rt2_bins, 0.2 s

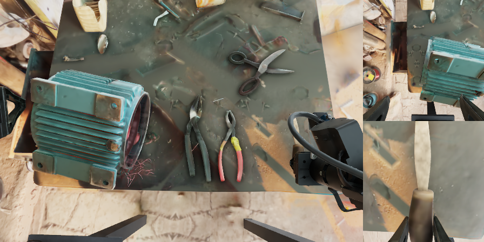R 233 -211 50, 26 6 -96, 3 -100 -5, 30. L 278 354 306, 46 1 -89, -1 -100 -2, 92. Camera 155 52 658, 28 3 -96, 2 -100 -2

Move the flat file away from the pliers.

0 128 128 122 127 128 129 255 128 128 128 128 128 128 0
